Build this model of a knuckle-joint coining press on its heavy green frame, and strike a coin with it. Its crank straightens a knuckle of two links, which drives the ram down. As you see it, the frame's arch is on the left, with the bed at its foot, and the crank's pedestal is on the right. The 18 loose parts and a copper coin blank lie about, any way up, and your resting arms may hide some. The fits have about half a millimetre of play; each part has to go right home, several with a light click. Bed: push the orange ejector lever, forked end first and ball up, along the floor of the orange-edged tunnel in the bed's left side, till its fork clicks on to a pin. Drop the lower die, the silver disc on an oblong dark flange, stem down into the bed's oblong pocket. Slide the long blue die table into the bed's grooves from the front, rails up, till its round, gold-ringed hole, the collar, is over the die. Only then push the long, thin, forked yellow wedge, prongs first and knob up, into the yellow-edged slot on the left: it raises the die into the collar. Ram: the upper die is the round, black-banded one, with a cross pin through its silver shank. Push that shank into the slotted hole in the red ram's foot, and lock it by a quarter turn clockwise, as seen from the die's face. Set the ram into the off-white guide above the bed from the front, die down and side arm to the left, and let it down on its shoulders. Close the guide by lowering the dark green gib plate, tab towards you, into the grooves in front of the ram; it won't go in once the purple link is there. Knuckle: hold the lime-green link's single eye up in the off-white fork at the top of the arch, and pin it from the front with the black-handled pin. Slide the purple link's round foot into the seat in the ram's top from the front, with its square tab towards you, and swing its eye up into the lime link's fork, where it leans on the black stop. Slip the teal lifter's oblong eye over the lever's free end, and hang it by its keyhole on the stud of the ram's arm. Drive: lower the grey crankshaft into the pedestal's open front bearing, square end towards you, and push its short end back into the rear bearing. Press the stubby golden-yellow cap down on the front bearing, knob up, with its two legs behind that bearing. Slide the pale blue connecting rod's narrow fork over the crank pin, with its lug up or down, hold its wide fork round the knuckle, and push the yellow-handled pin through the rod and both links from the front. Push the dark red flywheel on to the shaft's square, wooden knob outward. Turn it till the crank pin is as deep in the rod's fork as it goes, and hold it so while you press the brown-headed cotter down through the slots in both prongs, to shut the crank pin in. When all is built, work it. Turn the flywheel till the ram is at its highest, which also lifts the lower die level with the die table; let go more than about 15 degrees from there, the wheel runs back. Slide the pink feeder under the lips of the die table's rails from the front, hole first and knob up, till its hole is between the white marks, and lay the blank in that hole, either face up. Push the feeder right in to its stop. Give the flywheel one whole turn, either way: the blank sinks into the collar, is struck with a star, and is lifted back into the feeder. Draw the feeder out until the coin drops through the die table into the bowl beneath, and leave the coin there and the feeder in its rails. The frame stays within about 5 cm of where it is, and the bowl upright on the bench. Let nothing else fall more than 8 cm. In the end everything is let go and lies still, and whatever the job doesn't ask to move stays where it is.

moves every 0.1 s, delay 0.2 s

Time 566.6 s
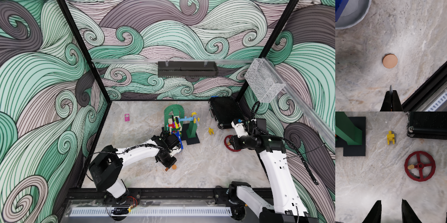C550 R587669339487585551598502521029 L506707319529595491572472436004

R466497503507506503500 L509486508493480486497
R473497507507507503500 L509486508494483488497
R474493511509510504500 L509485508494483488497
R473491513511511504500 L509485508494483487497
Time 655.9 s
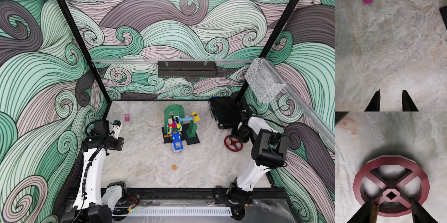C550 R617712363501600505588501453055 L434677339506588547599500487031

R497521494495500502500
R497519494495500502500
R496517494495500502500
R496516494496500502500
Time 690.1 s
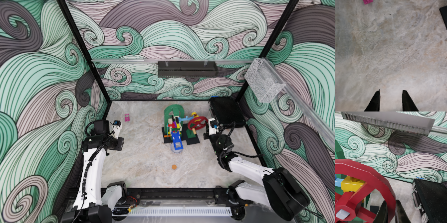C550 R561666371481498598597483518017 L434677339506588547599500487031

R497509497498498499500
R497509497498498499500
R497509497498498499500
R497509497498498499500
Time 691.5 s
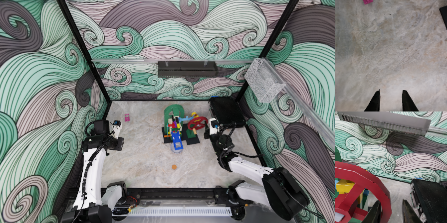C550 R562666371483498598597484517030 L434677339506588547599500487031

hold
hold
hold
R499499498
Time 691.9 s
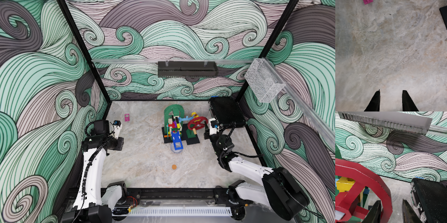C550 R562667371482498598597483517030 L434677339506588547599500487031

R499499495
R500499492
R501500489
R501502487
R502503486
R503505484
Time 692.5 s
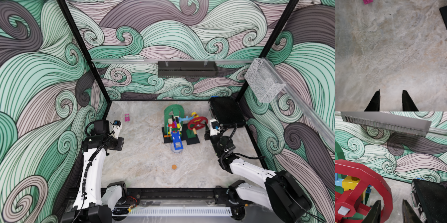C550 R562665368481497598597483518030 L434677339506588547599500487031

R504505483
R504505484498502500511
R503505485497502499511
R501506486496502500507
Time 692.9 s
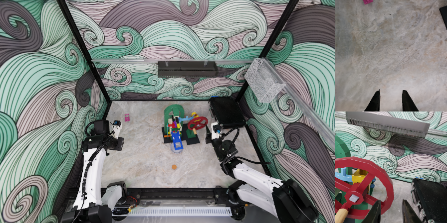C550 R562665362480496598597484519035 L434677339506588547599500487031

R500508485495502500500
R496510485494503502500
R493511486493503504500
R490512488492504505500
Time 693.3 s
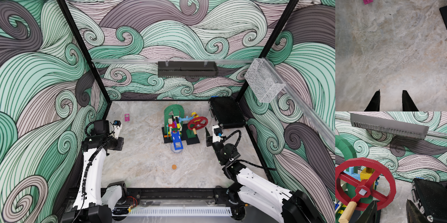C550 R561663357479496598597484521041 L434677339506588547599500487031

R491512490492505506500
R490510492494506507500
R490507493496506507500
R488504495498507508500
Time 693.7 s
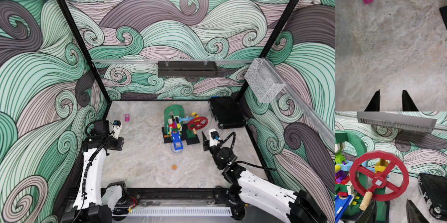C550 R555667352477502597597488523041 L434677339506588547599500487031

R487500495500507509500
R486493497502507511500
R486486499504507512500
R489484502505506513500
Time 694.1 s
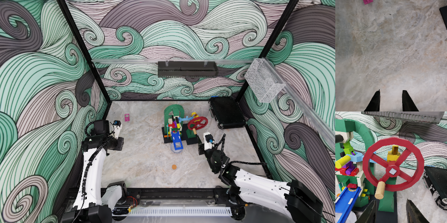C550 R549673349478507597597490523041 L434677339506588547599500487031

R490485502506505513500
R493491502505504512500
R494496501505503510500
R499502501504503509500
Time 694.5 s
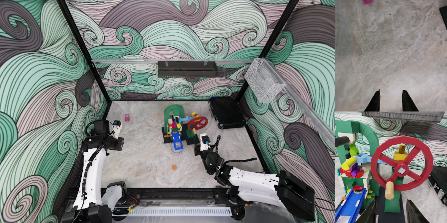C550 R545673349480504598598494520041 L434677339506588547599500487031

R502507501503502508500
R504510502502502507500
R504507504502501507500
R503504504502501506500
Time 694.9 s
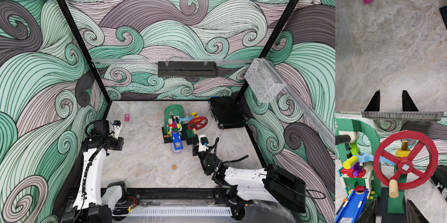C550 R544677350480502598598496520041 L434677339506588547599500487031

R502500506502501506500
R501499508502500505500
R501499509502500505500
R500499510502500504500
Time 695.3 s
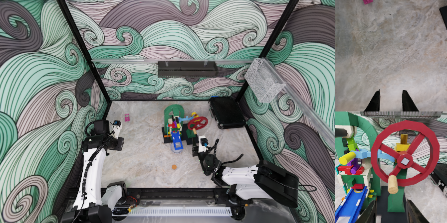C550 R545679351481501598598497519041 L434677339506588547599500487031

R498499509501500504500
R498497507501500504500
R498495505502500504500
R498494504502500505500
